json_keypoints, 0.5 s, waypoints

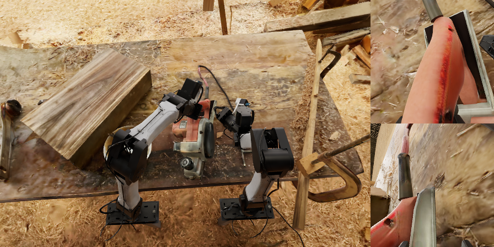R 425 -153 58, 80 43 -42, -15 -54 -83, 45. L 397 -33 126, 42 -28 -87, -50 -87 4, 40. Camera -105 10 971, 46 -1 -89, -4 -100 -1
{"right": {"points": [328.3, -204.3, 108.2, 429.4, -135.7, 85.0, 419.8, -170.9, 30.9]}, "left": {"points": [346.8, -0.1, 230.3, 381.8, -59.4, 127.4, 411.7, -7.0, 125.2]}}

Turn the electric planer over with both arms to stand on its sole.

{"right": {"points": [305.6, -246.3, 166.8, 403.1, -172.3, 144.5, 397.8, -210.4, 91.5]}, "left": {"points": [347.0, -23.9, 230.3, 395.8, -49.3, 123.2, 405.8, -32.1, 125.5]}}
